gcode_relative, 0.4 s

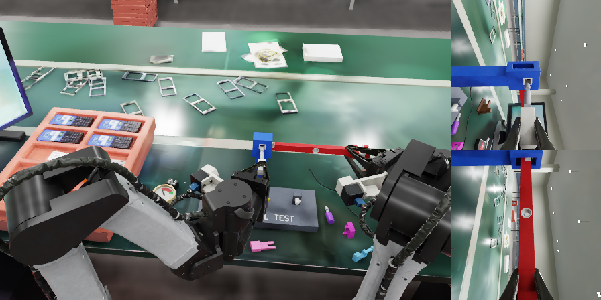R 379 -241 202, 70 71 1, -1 0 100, 16. L 304 -57 209, 97 -26 0, 0 -1 100, 15. Camera -262 -45 730, 76 8 -64, 10 -99 0

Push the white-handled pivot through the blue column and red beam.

T1 G91 G1 X2.2 Y15.5 Z0.9 A0.1 B0.1 C-0.6 S0.0
T2 G91 G1 X0.0 Y0.0 Z0.0 A0.0 B0.0 C0.0 S0.0
